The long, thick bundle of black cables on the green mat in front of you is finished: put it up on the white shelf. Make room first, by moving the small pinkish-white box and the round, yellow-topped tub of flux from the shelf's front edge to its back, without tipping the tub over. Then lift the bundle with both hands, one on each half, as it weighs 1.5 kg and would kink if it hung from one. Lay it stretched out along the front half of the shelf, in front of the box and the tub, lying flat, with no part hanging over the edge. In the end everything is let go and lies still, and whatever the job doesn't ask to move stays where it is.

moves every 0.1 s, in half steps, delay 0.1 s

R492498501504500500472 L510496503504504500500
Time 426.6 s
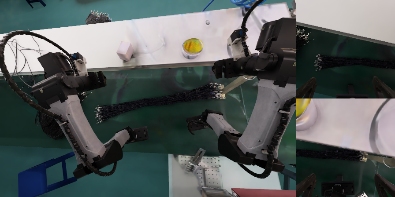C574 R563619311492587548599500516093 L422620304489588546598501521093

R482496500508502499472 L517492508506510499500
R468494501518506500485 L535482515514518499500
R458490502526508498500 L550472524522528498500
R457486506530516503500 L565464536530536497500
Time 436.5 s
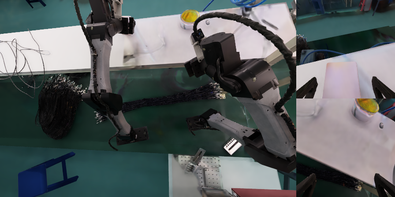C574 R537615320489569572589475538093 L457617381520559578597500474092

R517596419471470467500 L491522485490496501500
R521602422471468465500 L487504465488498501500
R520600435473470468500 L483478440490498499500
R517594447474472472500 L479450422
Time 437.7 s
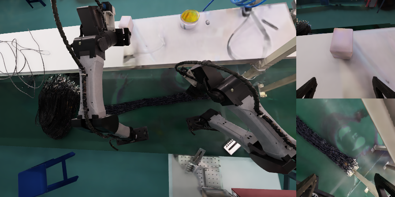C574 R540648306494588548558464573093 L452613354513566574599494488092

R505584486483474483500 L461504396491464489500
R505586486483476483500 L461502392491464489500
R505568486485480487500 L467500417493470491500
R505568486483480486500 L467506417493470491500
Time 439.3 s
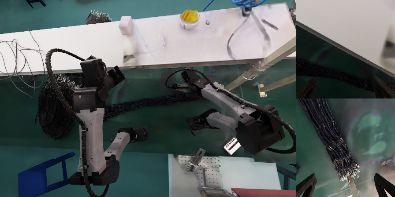C574 R542691310507597525515474595093 L438631310485578560585480548092

R517574483481478486500 L464566447489460493500
R515564485485478489500 L464570451488458495500
R516556483485482489500 L466566455490460495500
R518554477483482488500 L465566461492458495500
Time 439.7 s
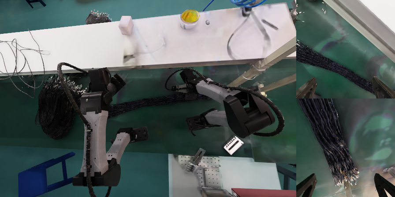C574 R543700312509597522506478597093 L436642305479583551576481562092

R520552476483484488500 L463566465494456495500
R520546474483486488500 L465562469496458496500
R523546470483486486500 L464566471496458498500
R523548468481486486500 L466568473494458497500
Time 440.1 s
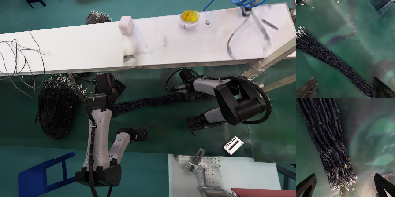C574 R543706315510598520499480598093 L432654301474587542563482575092

R525546466481488486500 L466568473494460497500
R527544464481490486500 L466574475492458497500
R525538466483490486500 L466578475492458497500
R525536464483490486500 L468574477490460497500
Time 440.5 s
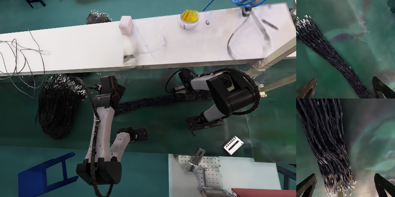C574 R544712316512598517492483598093 L429667298470590533546484587092

R523526462483492488500 L468576475490460497500
R521516464485496491500 L468578477492458497500
R521508464487498493500 L470576475492460497500
R521508462487498493500 L470578475490460497500
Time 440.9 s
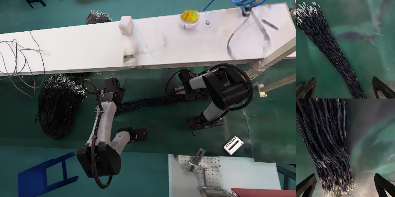C574 R544715316513598517490484598093 L426679297469592523531487594092

R522508460485498491500 L470578477492458499500
R520508458485498491500 L472574477492460499500
R520508458485498491500 L472576474490460499500
R517508461487500493500 L470576473490460499500
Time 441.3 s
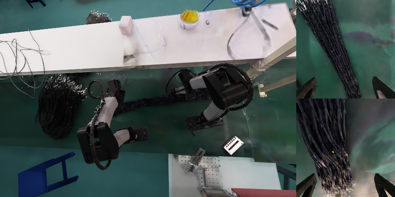C574 R545715315514598516489485598093 L423692295469594512513491599092

R513506471490500495500 L472576472490462499500
R505502484 L475572470490464499500
R503500494 L478560472492468499500
L480548474492470501500
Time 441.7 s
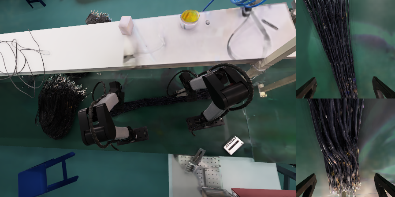C574 R547716311517598511489491599093 L420705293470595503496495600092

L484540475492474501500
R498498504 L488532473490478501500
R498498504 L488518473492484501500
R498498504 L488514475492488501500
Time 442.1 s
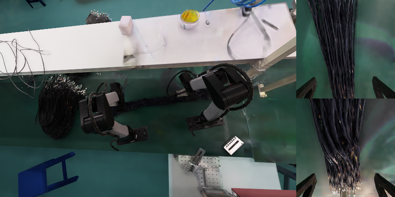C574 R547716311517598511489491599093 L419712293471596500485496599092

R498498504 L488512475492488501500
R498498504 L492516471488488499500
R498498504 L493516467486488499500
R498498504 L492516471488490499500
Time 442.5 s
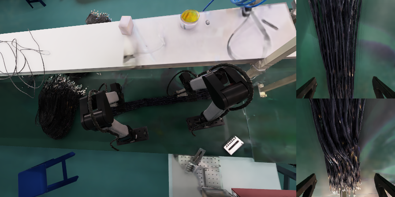C574 R547716311517598511489491599093 L418715293471596499481496598092

R498498504 L492514473490490499500
R498498504 L494508475490492499500
L496502476490494499500
L498498476490496499500
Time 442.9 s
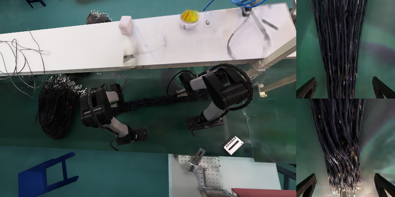C574 R547716311517598511489491599093 L417717293472596497478496597092

L498498476490496499500
L498498474490496499500
L498498474488496499500
L498498476488496499500
L500498480490498499500
L499500484494498501500
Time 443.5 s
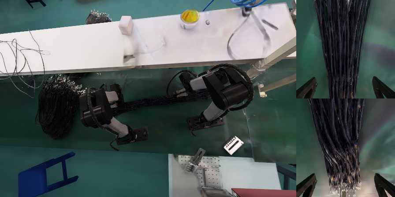C574 R547716311517598511489491599093 L417717291472596495476498597092

L499500488
L499500492
L501500494
L500500496
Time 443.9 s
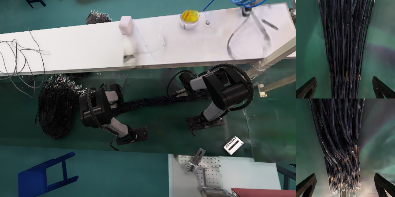C574 R547716311517598511489491599093 L417717290472596493476500597092

hold
hold
hold
hold
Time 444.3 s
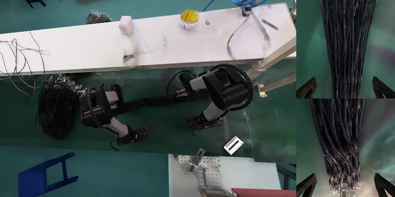C574 R547716311517598511489491599093 L417717289472596492475501597092

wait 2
R500506498 L500504504
R501510494500498500500 L498508504
R503510494 L498508504
R505516488 L496514504
R506520480494496497500 L496518502
